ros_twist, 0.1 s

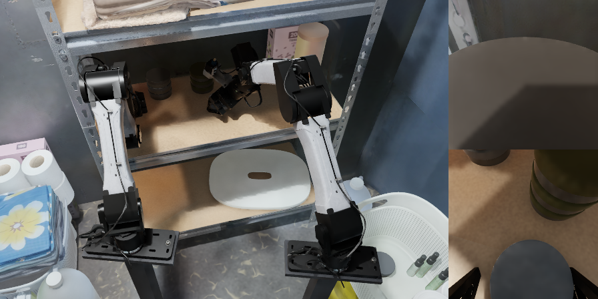R 511 77 24, 33 55 -77, 86 -51 0, 94. L 502 390 23, 91 38 -19, 38 -92 0, 90. Camera -417 -24 823, 67 6 -74, 9 -100 0

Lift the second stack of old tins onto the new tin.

right_twist: {linear: {x: -0.045, y: -0.103, z: 0.115}, angular: {x: -0.04, y: 0.05, z: -0.28}}
right_gripper: {position: 0.095}
left_twist: {linear: {x: -0.028, y: -0.013, z: 0.035}, angular: {x: 0.03, y: -0.07, z: 0.00}}
left_gripper: {position: 0.090}
